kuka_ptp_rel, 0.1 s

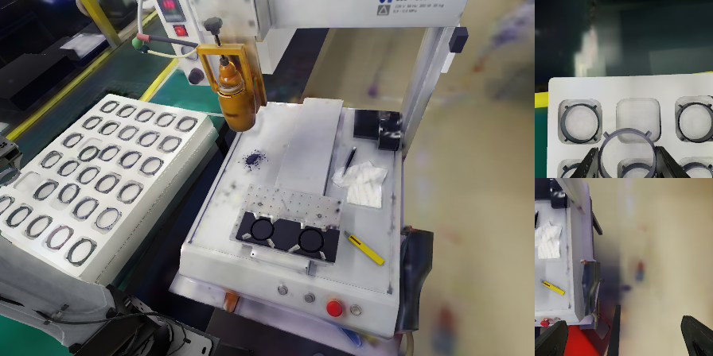R joints -12 76 97 -83 -6 -12, 274 -294 320, 48 0 -88, 2 -100 0, 92. L joints 65 106 92 -49 -9 -16, 166 673 171, 4 47 -88, 99 -11 -2, 46. Camera 58 -17 522, 51 31 -80, 32 -93 -15

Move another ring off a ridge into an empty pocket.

L: PTP_REL {A1 -0.06, A2 0.49, A3 -0.07, A4 0.19, A5 -0.03, A6 -0.07}
L: GRIP(38.8)
